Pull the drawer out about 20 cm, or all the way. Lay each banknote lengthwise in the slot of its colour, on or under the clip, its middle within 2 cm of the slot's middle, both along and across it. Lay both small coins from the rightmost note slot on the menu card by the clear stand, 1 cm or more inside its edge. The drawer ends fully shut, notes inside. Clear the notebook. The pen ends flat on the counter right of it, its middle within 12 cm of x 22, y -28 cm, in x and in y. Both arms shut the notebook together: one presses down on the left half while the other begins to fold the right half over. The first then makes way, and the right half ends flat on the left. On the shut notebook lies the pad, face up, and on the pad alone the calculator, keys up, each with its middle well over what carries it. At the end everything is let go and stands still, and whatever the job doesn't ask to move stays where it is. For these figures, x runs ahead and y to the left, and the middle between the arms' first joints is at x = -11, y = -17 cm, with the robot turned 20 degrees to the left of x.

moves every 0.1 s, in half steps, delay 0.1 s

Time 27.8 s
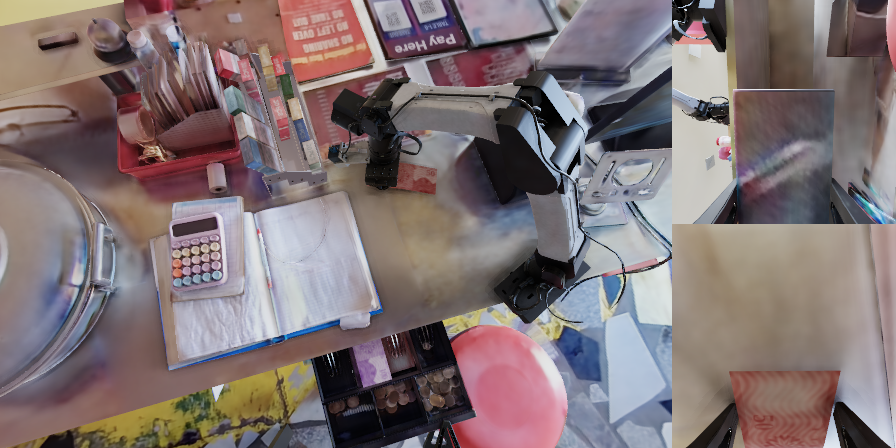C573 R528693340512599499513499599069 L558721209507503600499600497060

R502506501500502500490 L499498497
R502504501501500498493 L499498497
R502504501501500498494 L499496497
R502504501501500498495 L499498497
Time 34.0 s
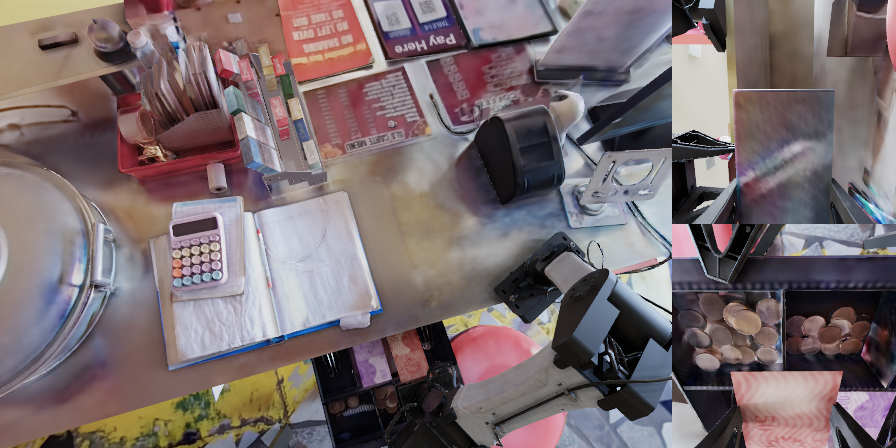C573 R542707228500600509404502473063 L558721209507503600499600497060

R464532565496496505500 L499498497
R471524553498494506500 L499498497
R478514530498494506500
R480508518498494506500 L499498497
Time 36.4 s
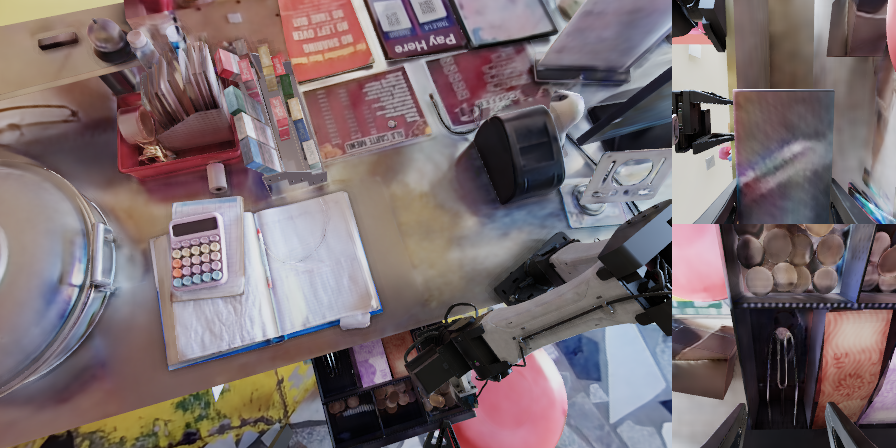C573 R552703249498600503404499471056 L558721209507503600499600497060

R503502493494500498490 L499498497
R502502494494500498490 L499498497
R504502495497500497492 L499498497
R504502495
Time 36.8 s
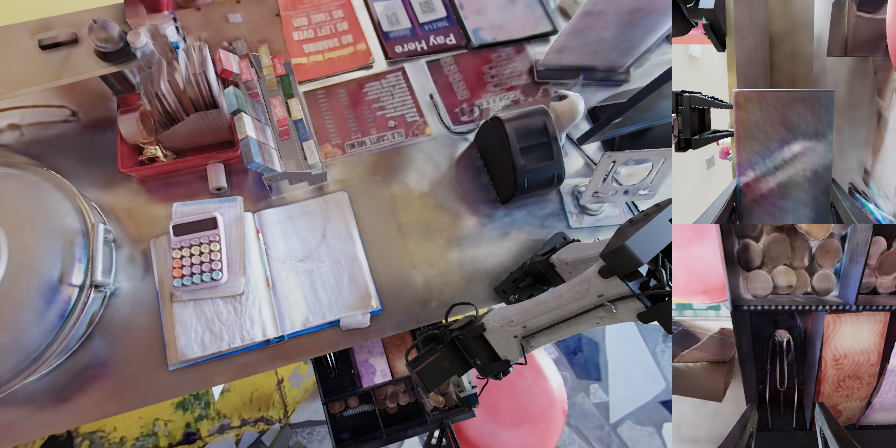C573 R552703248498600501404498471042 L558721209507503600499600497060

R504502495 L499498497
R503502497 L499498497
R503502497
L499498497
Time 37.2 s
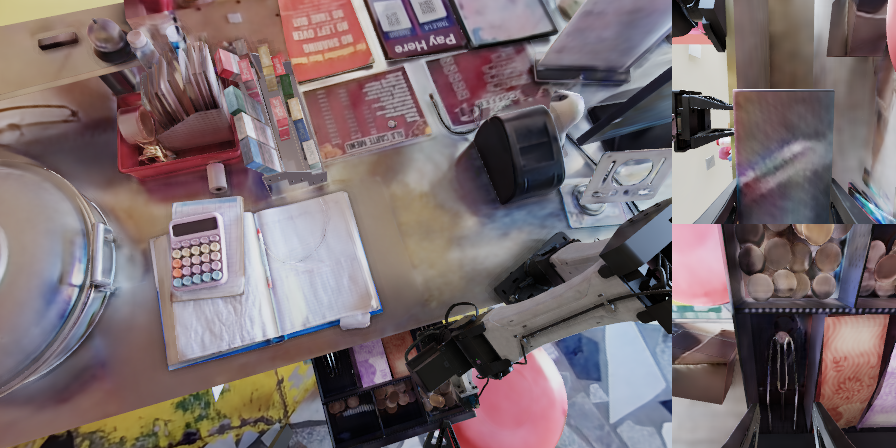C573 R552703248499600500404499471040 L558721209507503600499600497060

L499496497
L499498497
L499498497
R503508499
R504512495 L499496497
R511530487498502499495 L499498497
R518544477496502500495 L499498497
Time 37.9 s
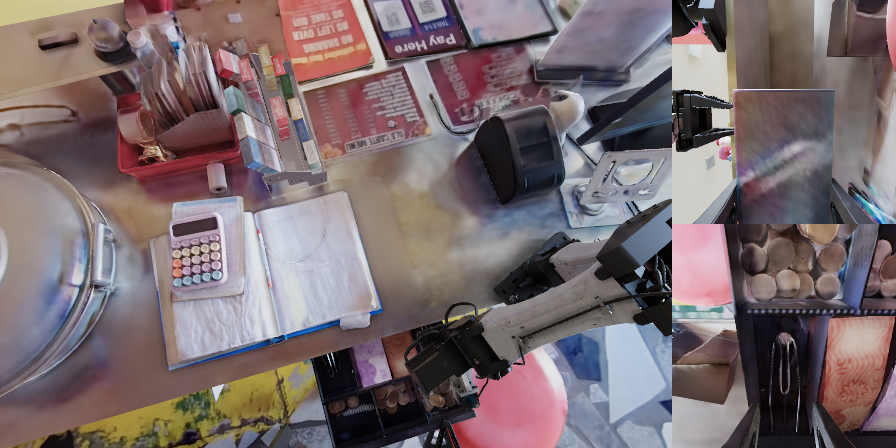C573 R552704248500600501404500471039 L558721209507503600499600497060

R524562471496502500492 L499498497
R527572470494502500492 L499498497
R515576473495504502492
R502574477494504504492 L499498497
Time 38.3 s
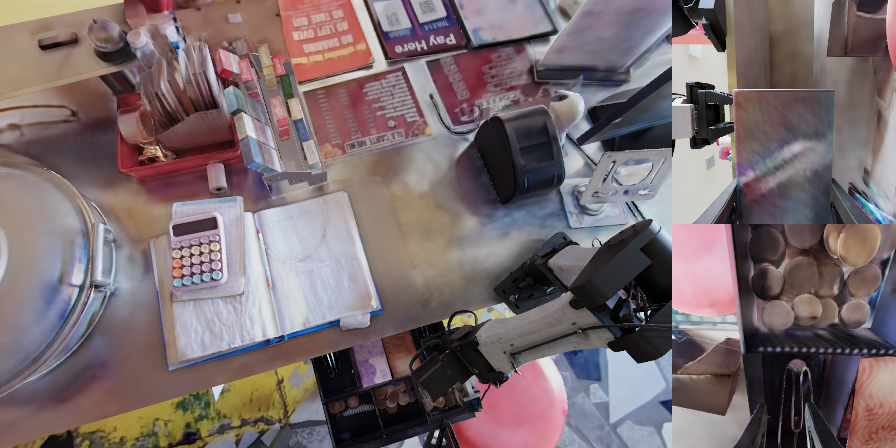C573 R557713245502600501405502470028 L558721209507503600499600497060

R493560484493504506492 L499498497
R492548488493504508492
R491528496493502506495
R492518503496502505500 L499498497
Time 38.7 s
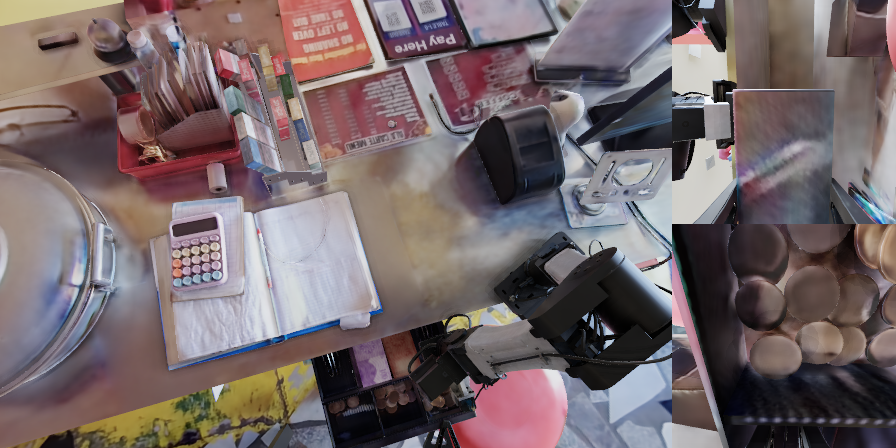C573 R557722243502600499404502471017 L558721209507503600499600497060

R495510507 L499498497
R498510510 L499498497
R502512511
R505516510 L499498497
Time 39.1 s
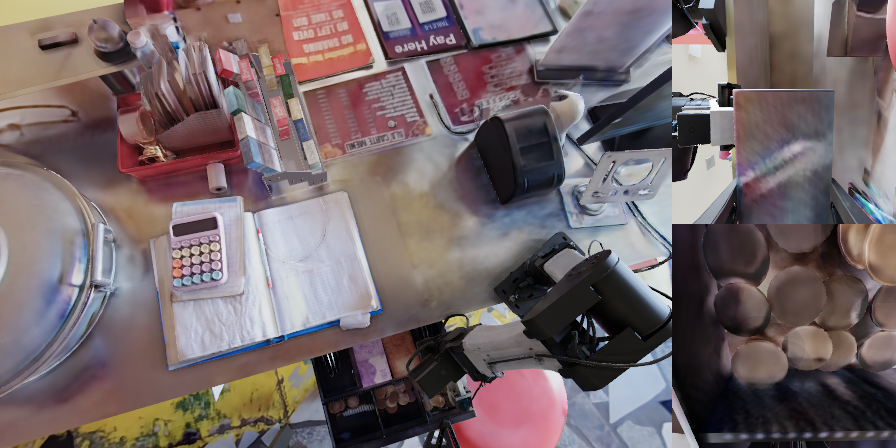C573 R556724243500600498404499472016 L558721209507503600499600497060

R505518508 L499498497
R505518508
R507514509 L499498497
R506510511 L499498497
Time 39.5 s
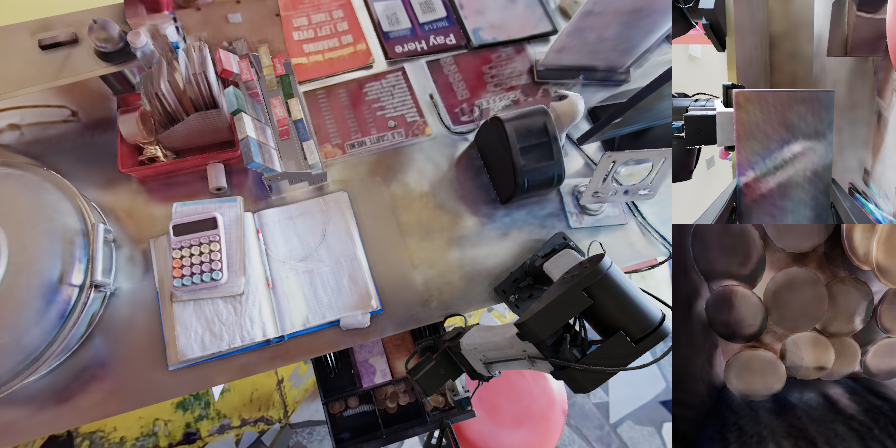C573 R556725243500600496404499472016 L558721209507503600499600497060

R506508513 L499498497
R506508513
R506508513
R506506513 L499498497
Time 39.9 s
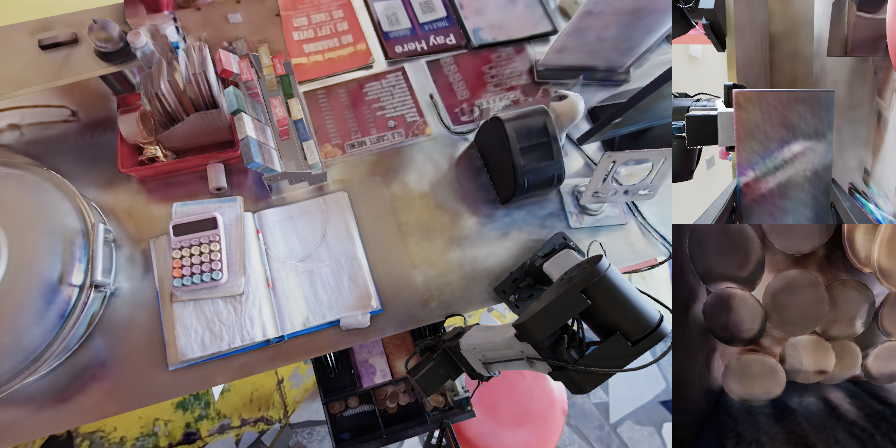C573 R556726242500600496404499472016 L558721209507503600499600497060

R506504513 L499498497
R506504513 L499498497
R506504513 L499498497
R506504513 L499498497
R506504513 L499498497
R506504513 L499498497
R506504513 L499498497
R506504513 L499498497
R506504513 L499498497
R506504513 L499498497
R506502511
R506500511506500496500 L499498497
R508496507507500488500 L499498497
R509490505509500482500 L499498497
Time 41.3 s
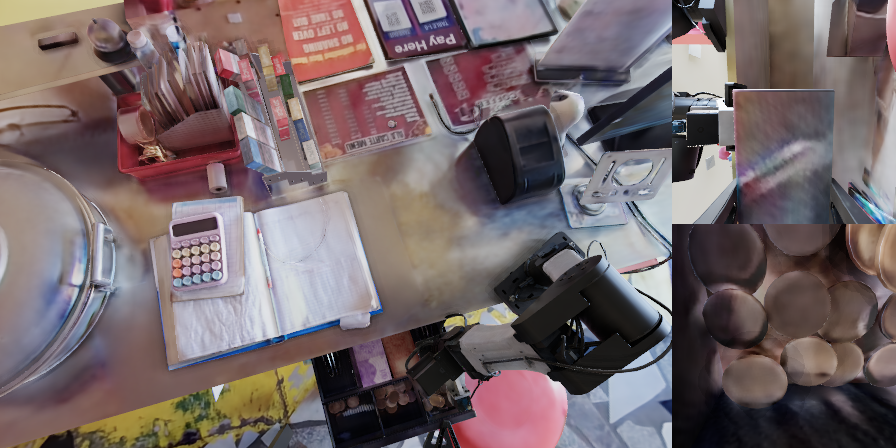C573 R556726242500600495404499472016 L558721209507503600499600497060

R509486504511500476500
R509482504509500476500 L499498497
R510486508508500479500 L499498497
R510492513504500484500 L499498497
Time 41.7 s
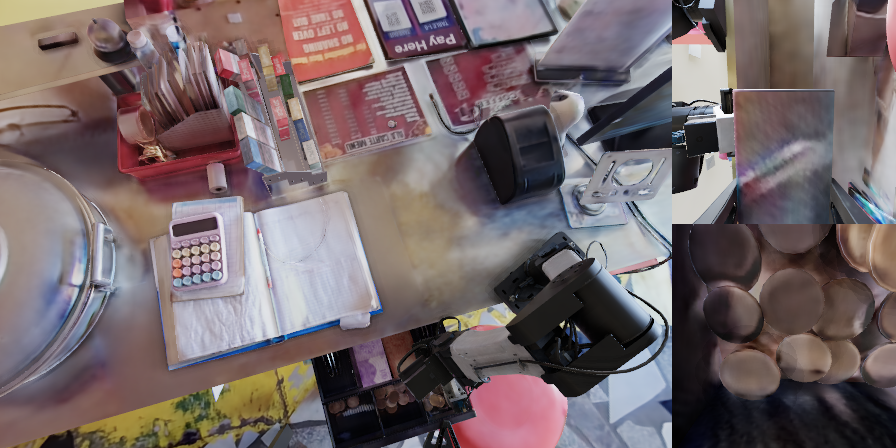C573 R555725243508600500404508472016 L558721209507503600499600497060

R509496514504500491500 L499498497
R509498514503500493500 L499498497
R509502514505500493500 L499498497
R509506514505500493500 L499498497
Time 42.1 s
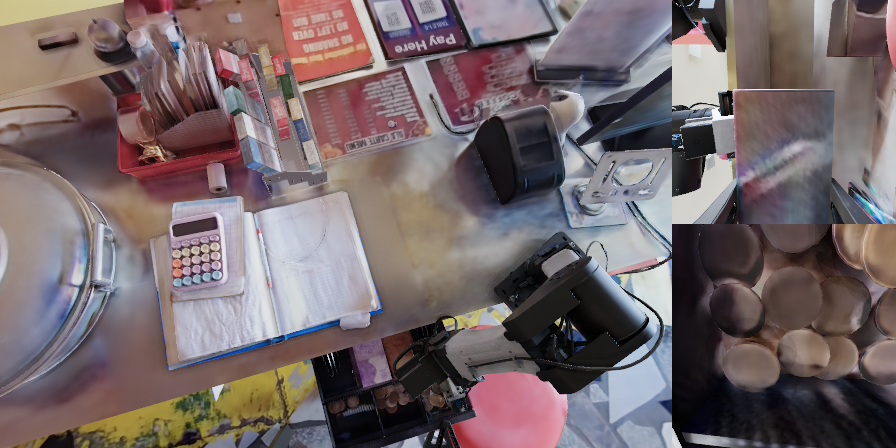C573 R555725243511599499405510471016 L558721209507503600499600497060

R509510514506500496500
R508512514506500496500 L499498497
R505510515508502497500 L499498497
R504506517507502498500 L499498497
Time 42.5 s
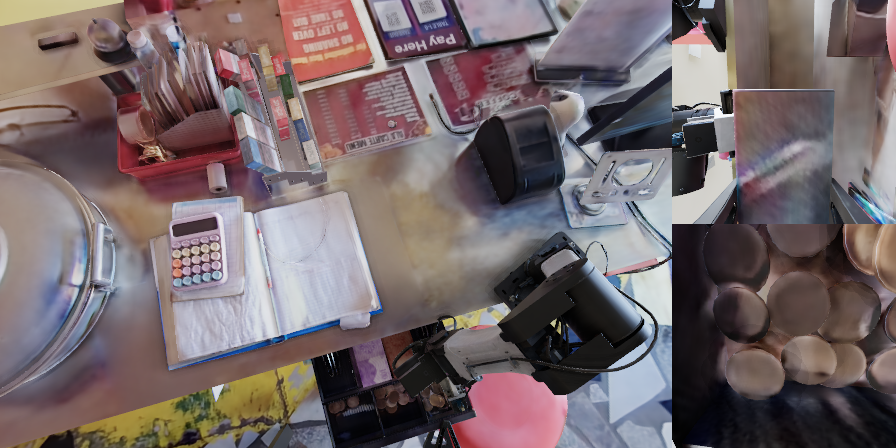C573 R556726242513599497405511471016 L558721209507503600499600497060

R504506517509502499500 L499498497
R504506517509502499500 L499498497
R504506517509502499500 L499498497
R504506517509502499500 L499498497
R504506517509502499500 L499498497
R504506517509502499500 L499498497
R504506517509502499500 L499498497
R504506517509502499500
R504506517509502499500 L499498497
R504506517509502499500 L499498497
R504506517509502499500 L499498497
R504506517509502499500 L499498497
R504506517509502499500 L499498497
R504504517509502499500 L499498497
R505504515509502499500 L499498497
R506500511511502500500 L499498497
R508494507511502498500 L499498497
R507490503513502499500 L499498497
R508486501513502499500 L499498497
R508486501511502500500 L499498497
R505488498509502499500 L499498497
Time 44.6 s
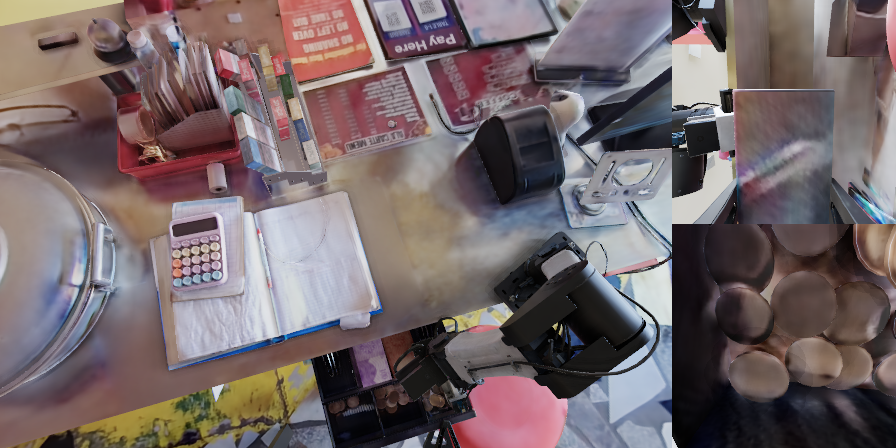C573 R557725243513599501405512471016 L558721209507503600499600497060

R501488496506502500500 L499498497
R500488496 L499498497
R500488494
R500488494 L499498497
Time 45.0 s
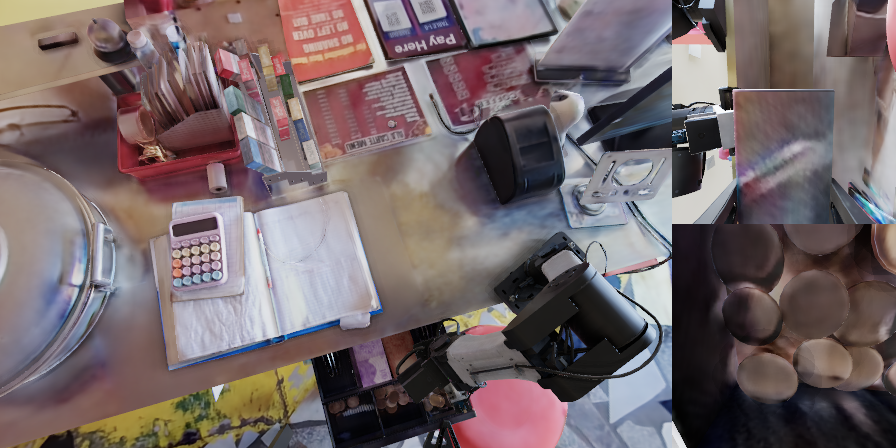C573 R558725243513599503405513472016 L558721209507503600499600497060

R498490495 L499498497
R496490494 L499498497
R494492493
R494494493 L499498497
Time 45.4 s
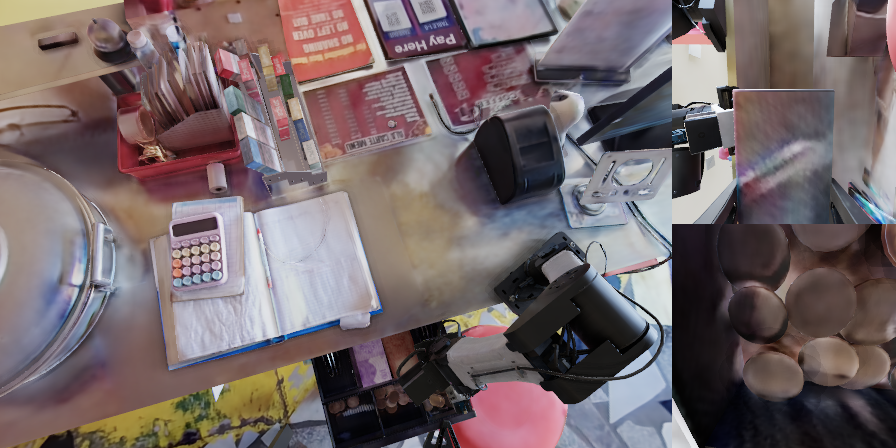C573 R558725243514599506405515473016 L558721209507503600499600497060

R495494492 L499498497
R495496492 L499498497
R496498494
R497500497
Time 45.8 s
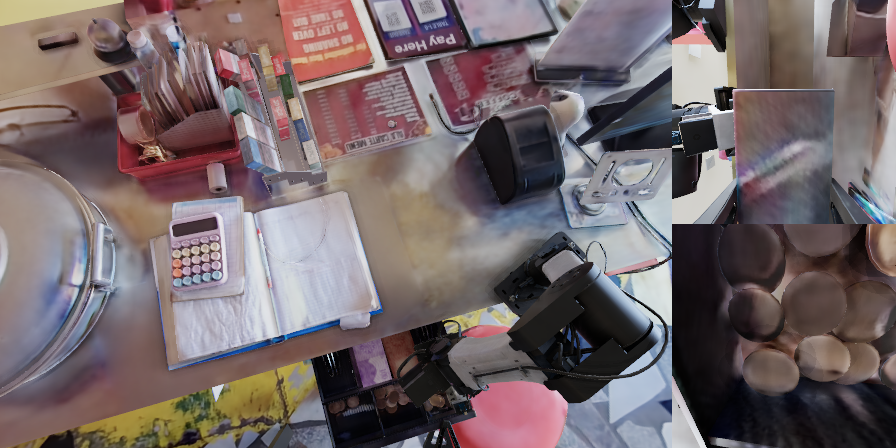C573 R558724243513599505405514472016 L558721209507503600499600497060

R497500497 L499498497
R497500497 L499498497
R497500497 L499498497
L499498497
L499498497
L499498497
R498502499
R497502501 L499498497
R496502505 L499498497
R496502509 L499498497
R496502511 L499498497
R496502516 L499498497
R499502514 L499498497
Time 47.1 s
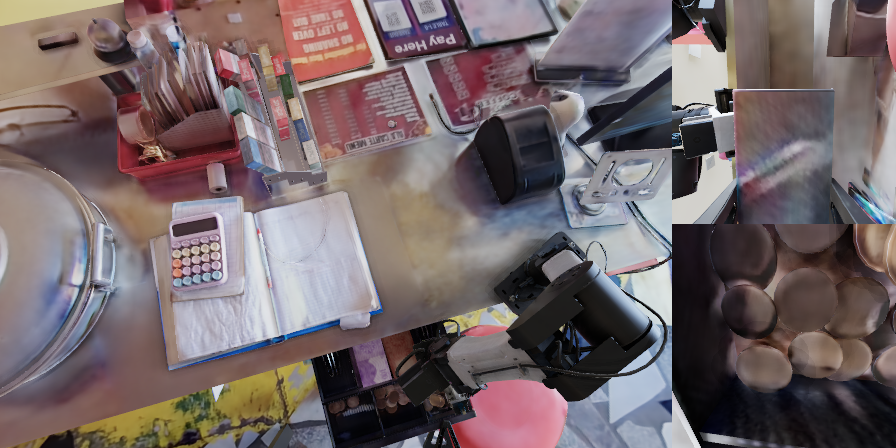C573 R557724243512599505405513473016 L558721209507503600499600497060

R501502513 L499498497
R502504511 L499498497
R504506512 L499498497
R504512512 L499498497
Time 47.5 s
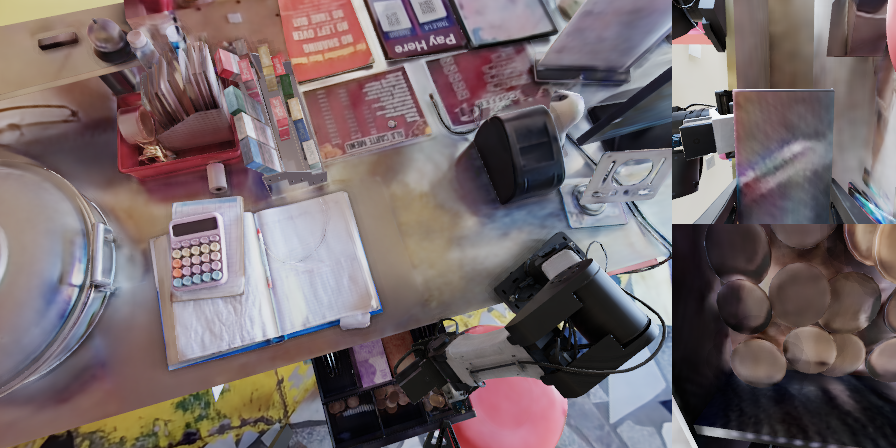C573 R556724243512599503405513472016 L558721209507503600499600497060

R506516513 L499498497
R506518513 L499498497
R509522516 L499498497
R512520518 L499498497
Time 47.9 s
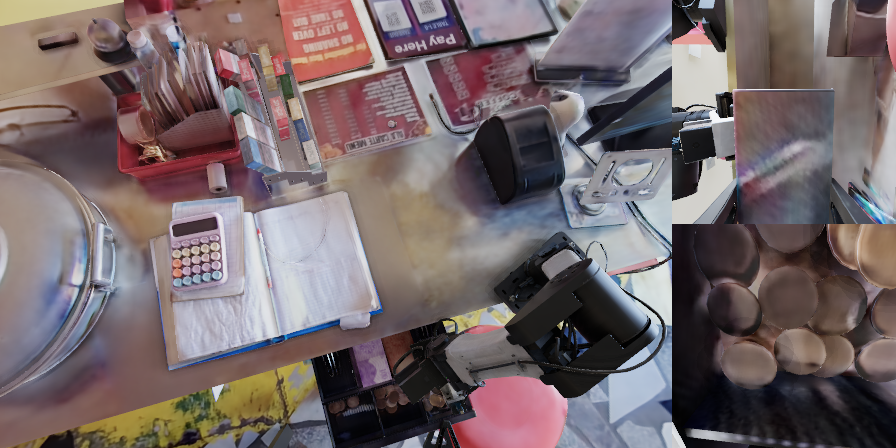C573 R555724243511599502405511472016 L558721209507503600499600497060

R514520518504500495500
R516520519505500493500
R518520520507500494500 L499498497
R518518520507498494500 L499498497
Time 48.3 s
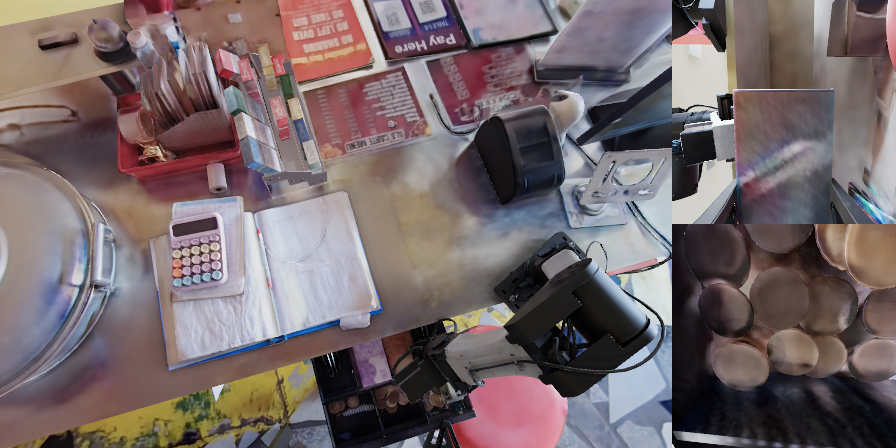C573 R554724242510600501404510472016 L558721209507503600499600497060

R518518520507498494500 L499498497
R518516520507498494500 L499498497
R516512519507500494500 L499498497
R512506520508500497500 L499498497
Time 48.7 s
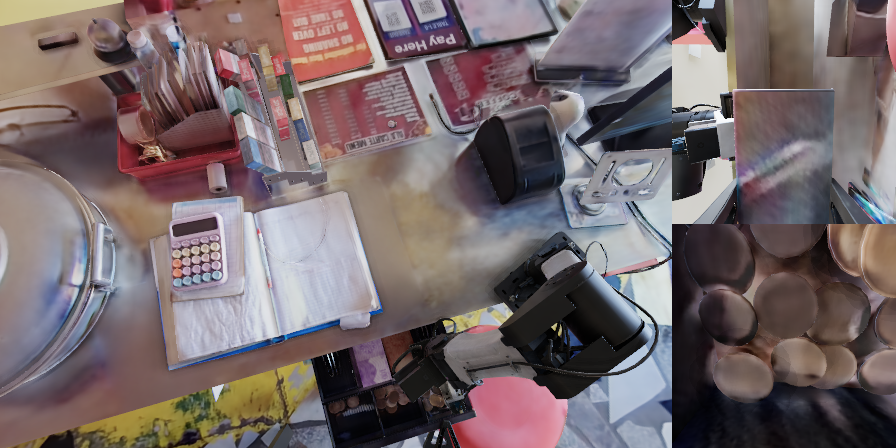C573 R555726242511599500405511472016 L558721209507503600499600497060

R510504519508500497500 L499498497
R510504519508500497500 L499498497
R510504519508500497500
R510504519508500497500 L499496497
R510504519508500497500 L499498497
R510504519508500497500
R510504519508500497500 L499498497
R510504519508500497500 L499498497
R510504519508500497500 L499498497
R511504517508500497500 L499498497
R511504517508500497500
R510502508508500497500 L499498497
R509500499508500497500 L499498497
R507480498505500508500 L499498497
R503460499501502520500
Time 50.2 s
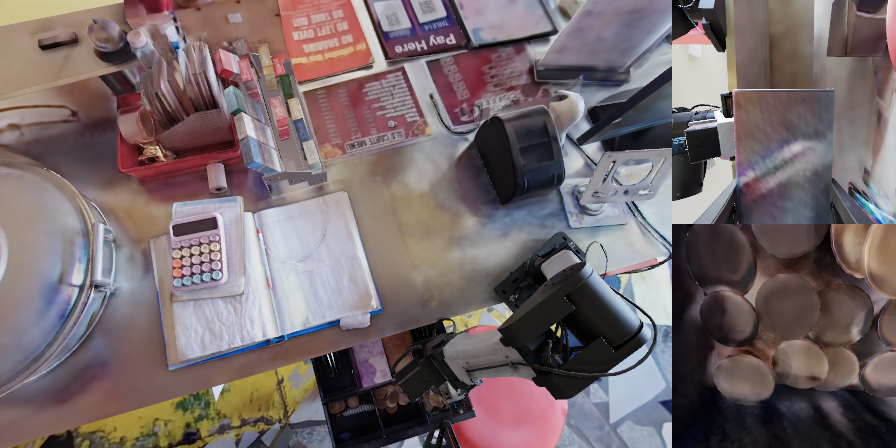C573 R555726242511599501405511471016 L558721209507503600499600497060

R495426509498502523509 L499498497
R472396511495504524509 L499498497
R463384513494504517520
R465386519494502510515 L498498499
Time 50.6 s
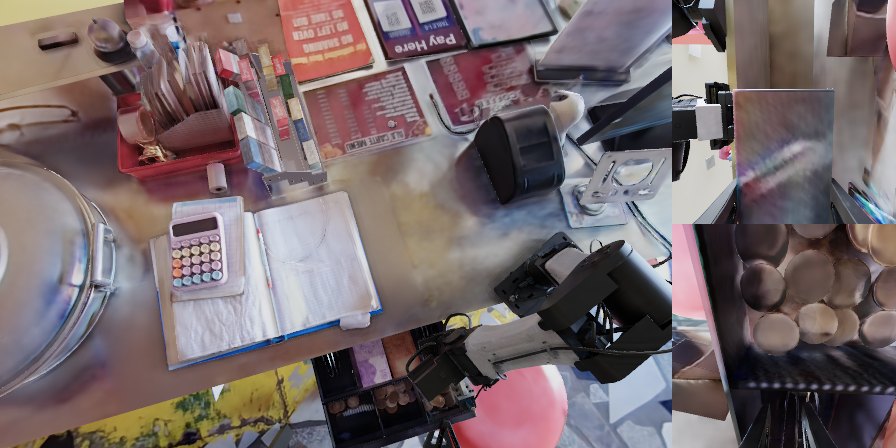C573 R556717246502600503404503471028 L558721209507503600499600497060

R480416514494500504508 L495498513
R487440501 L490498526
R490462487495496502500 L484498554
R486470482492496503500 L476498579
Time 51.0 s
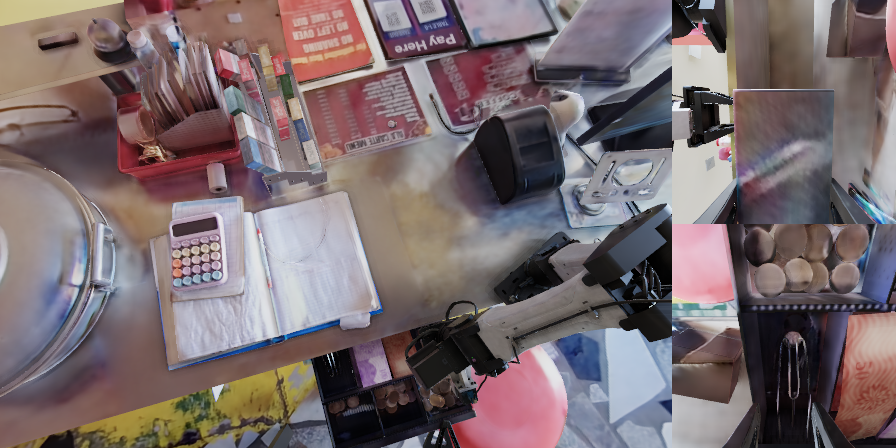C573 R554707251502600504404503473039 L558721209508503600499600497060

R479472477491498507500 L470498604
R474472473488498508500 L465498630
R472472472487500510500 L461498646501494503500
R473472470487500510500 L460498648
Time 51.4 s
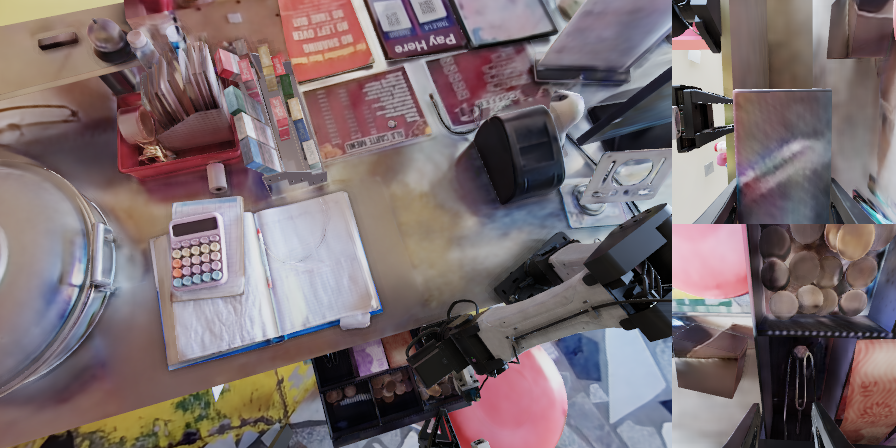C573 R555706251503600505404505472039 L556721216510504599498600497061

R476476474488500508500 L466498622
R486484480492500505500 L474498595
R498494489 L483498560
R504500495 L483498556
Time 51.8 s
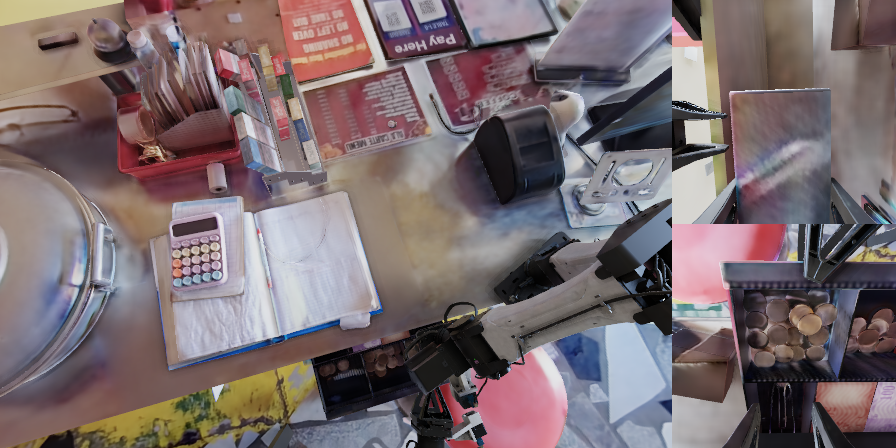C573 R551703249499600501404499472039 L552721228508504600496600496061

R503500497 L500498494
L517498429
L528498382
L538500341
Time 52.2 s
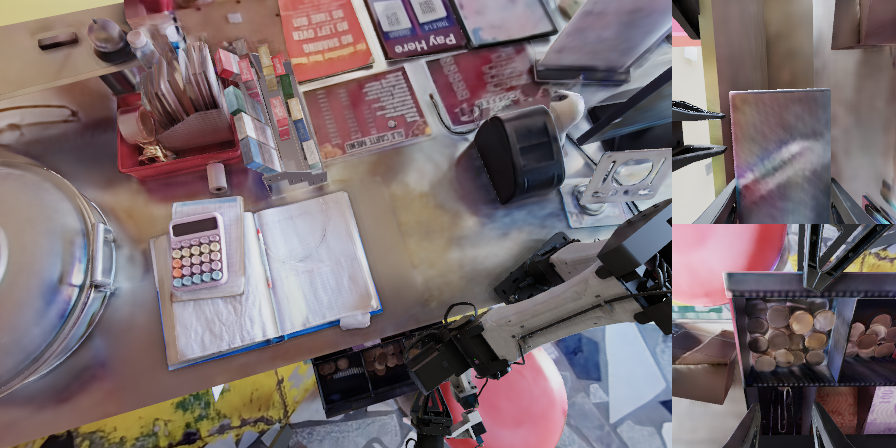C573 R552703248499600500404499472039 L553721226508504600496600496061

L532498362
L521498407
R500500500 L500500500500500500500
L500500500500500500500
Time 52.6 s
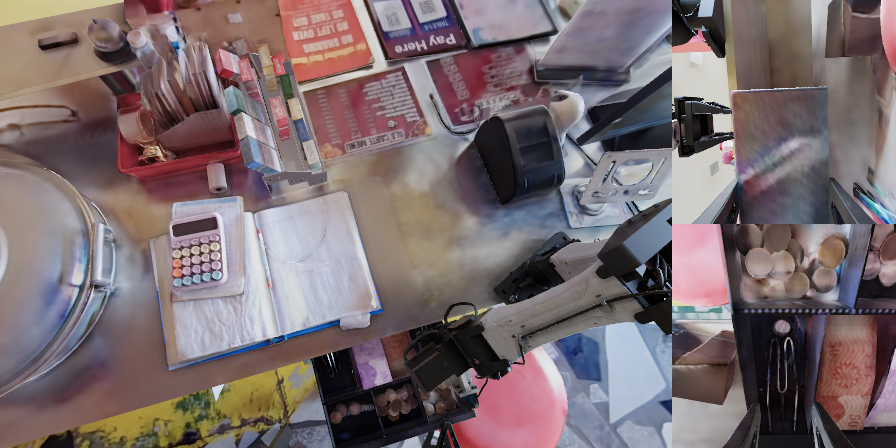C573 R552703248499600500404499472039 L558721208510503599495600497061

hold
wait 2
R501506498
R502512494
R505530487498500499495
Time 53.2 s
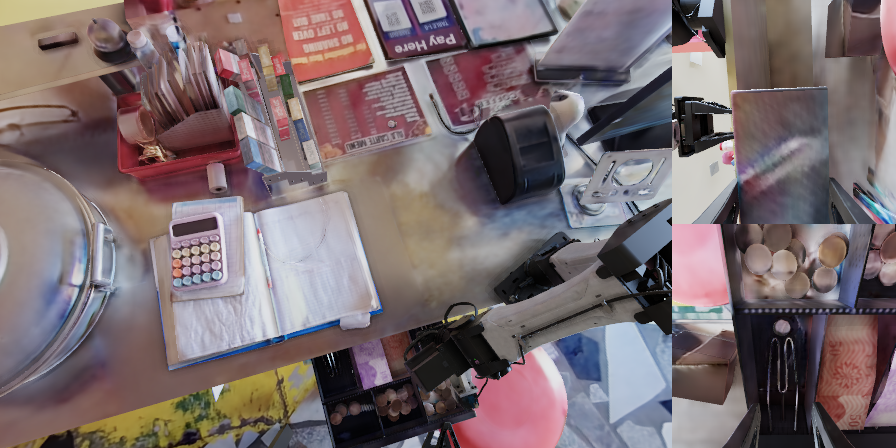C573 R552703248499600500404499472039 L558721208510503599495600497061

R509548478496500499495
R515572472497500497492
R519586469495502496492
R512592470494502498494
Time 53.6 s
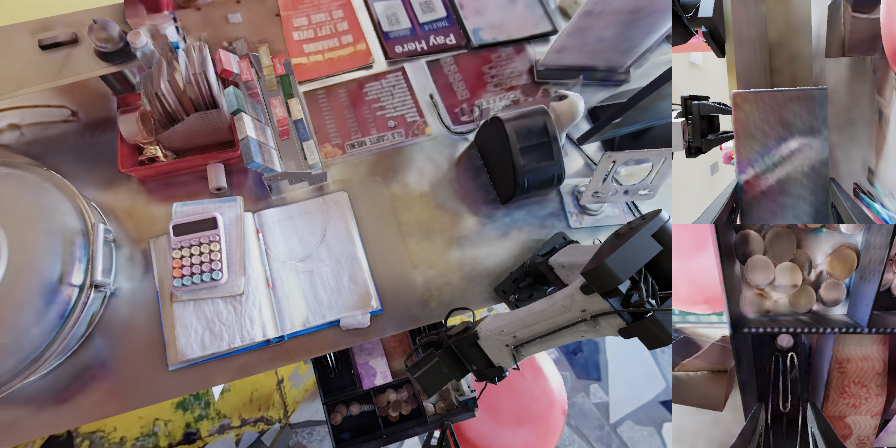C573 R554709245501600500404501471031 L558721208510503599495600497061

R502594473493502502500
R495580479494502504500
R494568483493502506500
R493546484493500506500
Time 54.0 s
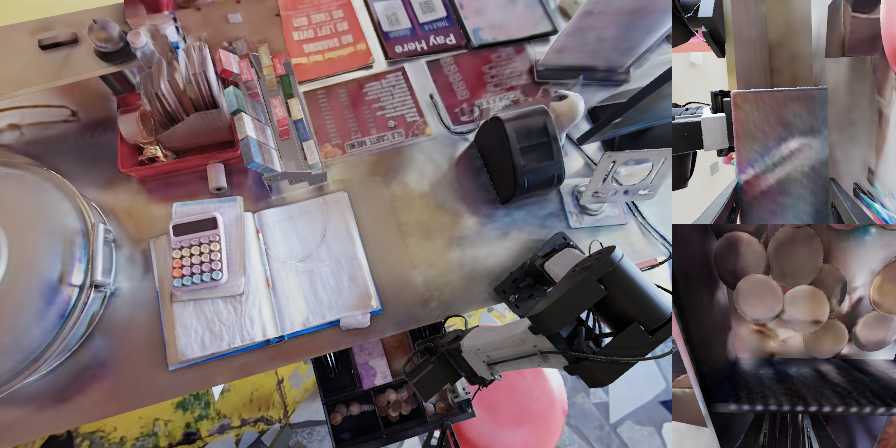C573 R555722243503600500404503472027 L558721208510503599495600497061

R495534490496500505500
R498524493
R503520497
R506516500
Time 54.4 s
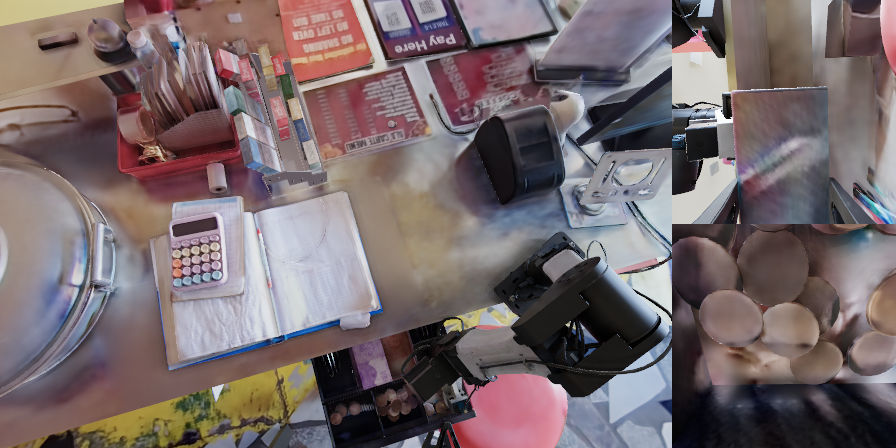C573 R554725241500600497404499473027 L558721208510503599495600497061

R506516500
R508516501
R508516501
R507512503
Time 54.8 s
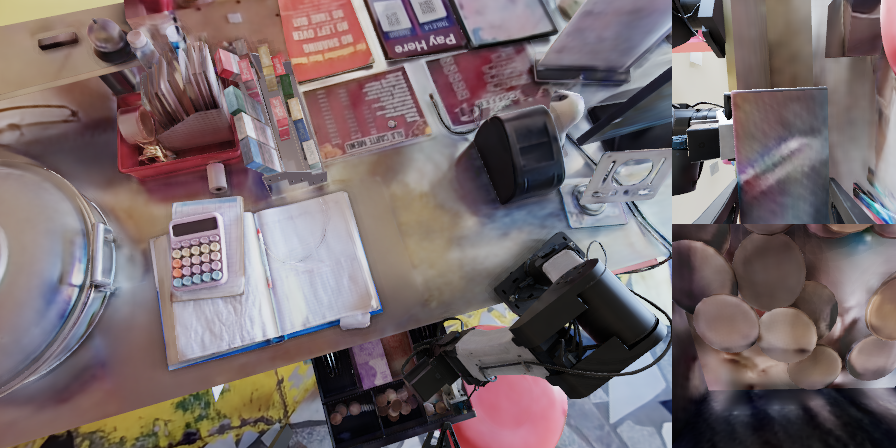C573 R554726241500600497404499473027 L558721208510503599495600497061

R506510502
R506510502
R506510502
R506510502
R506510502
R506510502
R506510502
R506510502
R506510502
R506510502
R506510502
R506510502
R506508502501500498495
R506506502501500498495
R506504502501500498492
